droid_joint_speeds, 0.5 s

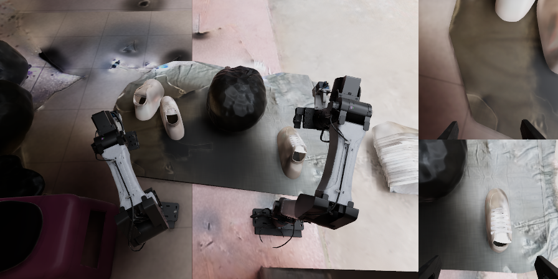R joints -13 76 97 -82 -6 -11, 276 -296 347, 50 0 -87, -2 -100 -1, 95. L joints 33 57 55 -59 7 11, 213 366 212, 47 17 -87, 35 -94 0, 63. Camera -180 33 978, 49 1 -87, 7 -100 2

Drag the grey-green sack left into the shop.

[0.00, 0.00, 0.00, 0.00, 0.00, 0.00, 0.00, 0.09, -0.14, -0.82, 0.85, -0.15, -0.25, 0.34]
